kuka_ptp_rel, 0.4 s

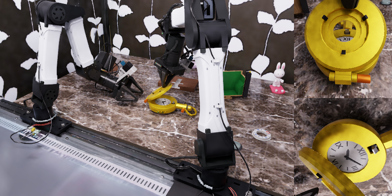R joints 39 114 96 -66 -10 64, 292 -24 108, -5 21 -98, -42 -89 -17, 0. L joints -15 105 25 43 57 34, 275 84 43, 20 -92 -34, -98 -20 -1, 62. Camera -500 -400 527, 76 44 -48, 49 -87 -1

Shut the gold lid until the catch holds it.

R: PTP_REL {A1 -1.68, A2 -0.88, A3 -5.85, A4 5.07, A5 -0.66, A6 -1.80}
L: GRIP(61.9)
